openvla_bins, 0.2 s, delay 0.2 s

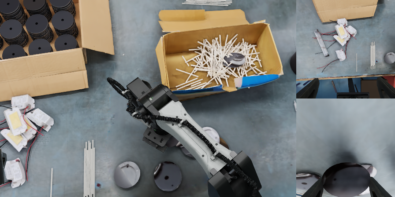R 54 102 1051, 17 37 91, 53 -81 23, 71. L -347 126 762, -1 -12 99, 100 -5 0, 94. Camera 1071, 0 -33 -94

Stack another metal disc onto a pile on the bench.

131 157 114 128 119 132 80 128 128 128 128 128 128 255
